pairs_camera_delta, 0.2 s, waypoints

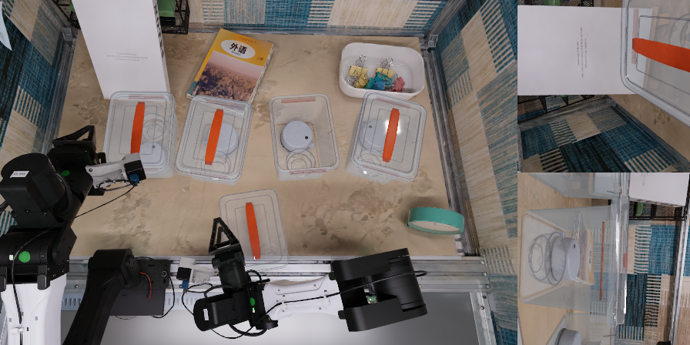R -88 128 742, -31 -86 41, -2 -43 -90, 61. L -318 -54 632, -1 -68 73, -3 73 68, 62. Camera 877, 3 -29 -96

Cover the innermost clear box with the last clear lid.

R: position x=+16 y=+18 z=+2 rotation rx=-1.1 ry=+1.4 rz=+0.5 grip=+1 | L: position x=+0 y=+0 z=+0 grip=+1
